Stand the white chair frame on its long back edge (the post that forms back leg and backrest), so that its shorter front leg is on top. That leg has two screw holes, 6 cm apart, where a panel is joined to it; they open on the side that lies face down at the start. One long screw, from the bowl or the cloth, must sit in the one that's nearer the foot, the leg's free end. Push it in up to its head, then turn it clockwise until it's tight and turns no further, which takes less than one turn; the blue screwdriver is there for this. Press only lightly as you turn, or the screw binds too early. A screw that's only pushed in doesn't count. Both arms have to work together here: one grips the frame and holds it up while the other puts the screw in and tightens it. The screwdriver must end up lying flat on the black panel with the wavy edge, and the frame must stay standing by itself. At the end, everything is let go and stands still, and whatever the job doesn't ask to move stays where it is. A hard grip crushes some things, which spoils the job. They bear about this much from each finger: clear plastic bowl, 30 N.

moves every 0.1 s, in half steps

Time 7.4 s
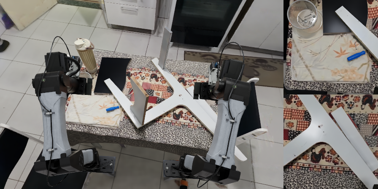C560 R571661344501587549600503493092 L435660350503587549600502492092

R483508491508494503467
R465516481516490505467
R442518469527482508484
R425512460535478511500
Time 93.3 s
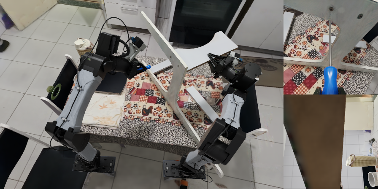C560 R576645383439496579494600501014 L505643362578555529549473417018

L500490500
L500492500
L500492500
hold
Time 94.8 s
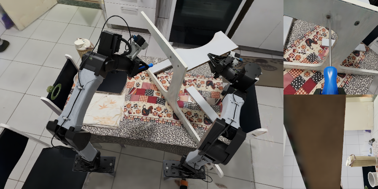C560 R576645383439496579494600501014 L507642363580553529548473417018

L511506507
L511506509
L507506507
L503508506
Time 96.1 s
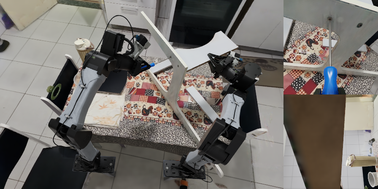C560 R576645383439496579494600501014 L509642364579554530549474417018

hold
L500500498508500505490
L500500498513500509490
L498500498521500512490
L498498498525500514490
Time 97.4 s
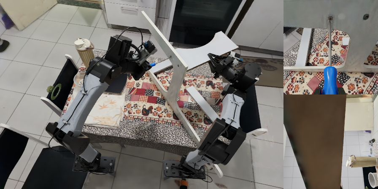C560 R576645383439496579494600501014 L510643365569556546551508414018

L491496493521502512490
L491496493513502507490
L491496491508500505490
L493496491506500502490
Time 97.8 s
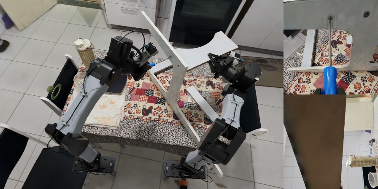C560 R576645383439496579494600501014 L510643365567556548550514414018

L493496491506500502490
L493496491
L493496493
L494496496
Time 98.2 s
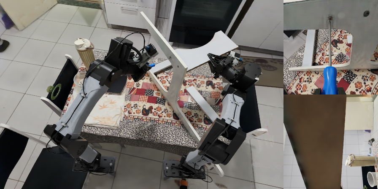C560 R576645383438496578495600502014 L510643365567556549549516414018

L496494498
L496496498
L498496500
L498496500
L498496500
L498496500
L498496500
L498496500
L498496500
L498496500
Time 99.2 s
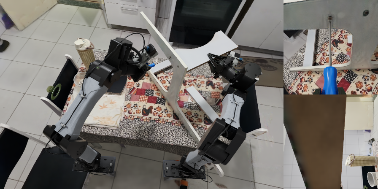C560 R576645383438496578495600502014 L509643364566556549549517414018

hold
hold
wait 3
L487498491
L473498482
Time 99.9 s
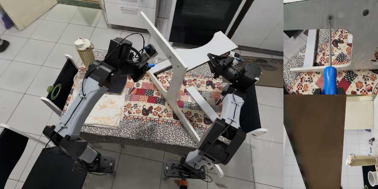C560 R575645383438496578494600501014 L509643364566556550549517415018

L450506478498498498490
L431520480496494498490
L439554507492488499490
L455578530490484499490
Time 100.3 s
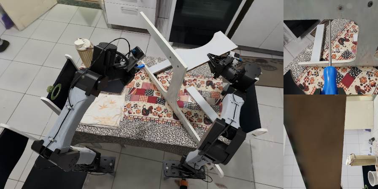C560 R575645383438496578494600501014 L498641361565551556555520419018

L462596547486480501490
L460602551482478501490
L456596551482474499490
L452590548484472497490
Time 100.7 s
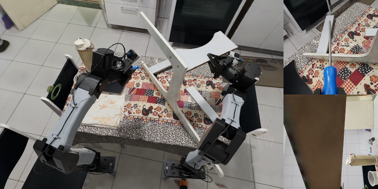C560 R575645383438496578494600501014 L491653369559552561563517425018

L465566531486478497490
L463568533486478497490
L459572539488476497490
L448588546486470497490
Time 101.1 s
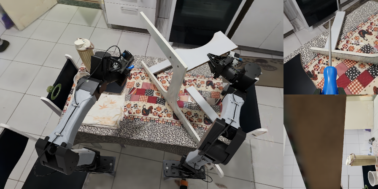C560 R575645383438496578494600501014 L486660374554551567571515432018

L461576533484478499490
L463576533484478499490
L460580543486476497490
L450602550482470497490
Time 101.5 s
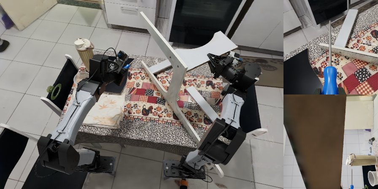C560 R575645383438496578494600501014 L481665380548549573578513439018

L461594537480476498490
R504502502 L461600537478476498490
R506504502500500502500 L458598543482474497490
R508504505 L448610550480470496490
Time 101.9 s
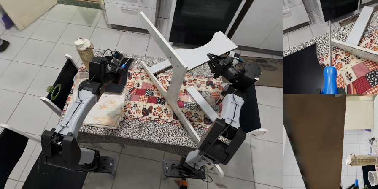C560 R575644383438495578495600501014 L475673386541549577585511448018

R506506504 L459602535478476498490
R507510507 L459602533478476498490
R507510509498500504500 L455598538482474497490
R509512509496500506500 L446610546480470496490
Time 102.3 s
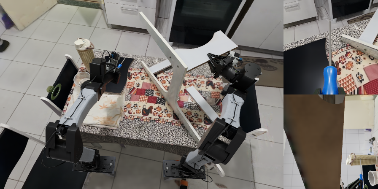C560 R575644383437495578495600502014 L469681392533550580590508458018

R509512509496500506500 L457604531478476498490
R509512509496502506500 L458604529480476498490
R511514509496502506500 L455600534482474497490
R513514509496502506500 L444614542480470494490
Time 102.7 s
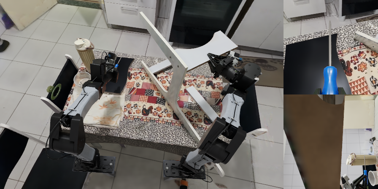C560 R575645383437495578494600502014 L464689398525551582594506467018

R513514509494500505500 L454606526478476496490
R513514509494502505500 L456608520480476496490
R515516509496500506500 L458606525484476497490
R515516511494500505500 L452622528482474497490
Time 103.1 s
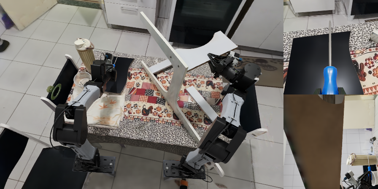C560 R576645384437495578493600501014 L459697404518551584597503477018

R515516511494500505500 L459642515478478498490
R511512509496500506500 L470642502480484498490
R509512509 L481630492482490499490
R509512509496500504500 L483616489482492499490
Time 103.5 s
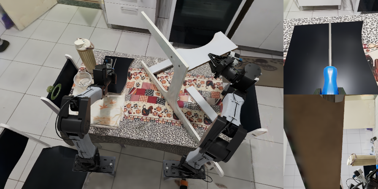C560 R577646384438494578492600501014 L456710406514552584598502482018

R507512507 L485598487482492501490
R507510507 L485590487484494501490
R505508506 L485584487486494501490
R504508504 L487586485484494501490
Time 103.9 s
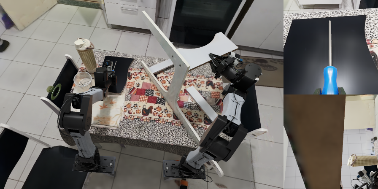C560 R578646385438495578491600500014 L456715407514552584599502483018

R500504502 L485586485482494501490
R498504502 L487580485484494501490
L487574485486494499490
L487574485484494499490
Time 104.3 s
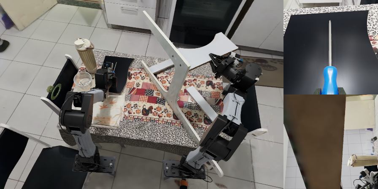C560 R578646385438495578491600499014 L456718407513553584599502483018

L487578483484496501490
L487574485484496501490
L487570483484496501490
L487564483484496501490
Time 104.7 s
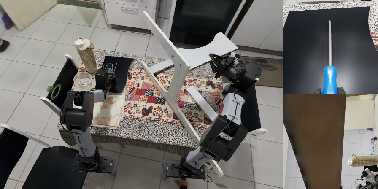C560 R578647385438495578491600499014 L456720407513553584599502483018

L487560483486496501490
L487560483486496501490
L487560483486496501490
L489552485486496501490
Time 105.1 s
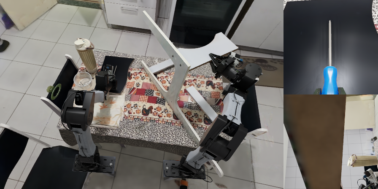C560 R578647385438495578491600499014 L455725405513557582599501484018

L493528493492496499490
L496508498
L496506500
L498506498
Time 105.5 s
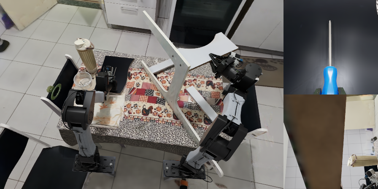C560 R578647385438495578491600499014 L455727405512558581599501485018

L498506498
L498504498
L498504498
R500502500500500500540 L498504498498500500527
R500502500500500500540 L500504498498500500527
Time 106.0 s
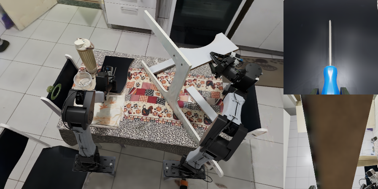C560 R578646385438495579490600499042 L454727405511558581599500486034

R500504500500500500523 L500504500500500500520
hold
L504496500
R500504500 L502496500
L502496500
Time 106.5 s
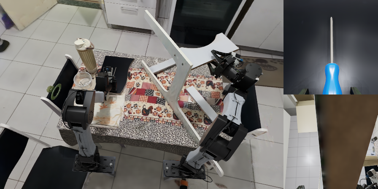C560 R578646385438495579490600499054 L454728404511559580599501486044

R507504489 L502478496
R516506481 L501458490
R523508468 L499430482
R532512458 L500404476
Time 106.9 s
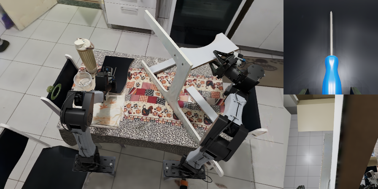C560 R581646383439494579492600502054 L454726401511562578599500486044

R523514462494500503500 L499400486510502499500
R515510463494498503500 L499404486512502499500
R509506463 L499422484508502501500
R509504461 L497428482508502501500
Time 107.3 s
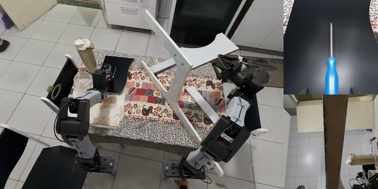C560 R585647379438495579491600500054 L453716398511561578599500486044

R507500464 L499428486508502499500
R500498470 L499440490508502499500
R500498474 L499446492508502501500
R500500476 L498448494508502501500
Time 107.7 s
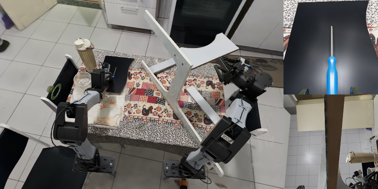C560 R587647376438495578491600500054 L453712396511561578599500486044

R502500476 L500448494508502501500
R502500476 L500446496510502501500
R500500478 L500446496510502501500
R500500478 L500444496510502499500
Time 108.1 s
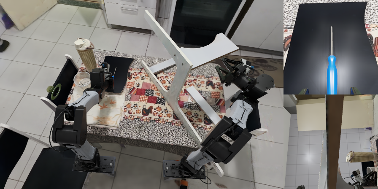C560 R588647375438495578491600500054 L453709395511561578599500486044

R500500480 L500448496508502499500
R497500482 L500454500508502499500
R495500486 L500456504510502501500
R495500486 L502456506510502501500
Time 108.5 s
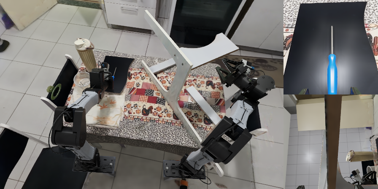C560 R588647374437495578491600499054 L453708394511562578599500486044

R495500488 L502458504510502501500
R495500488 L502456504510502499500
R497498490 L502460506510502499500
R498498494 L502472506506502500500
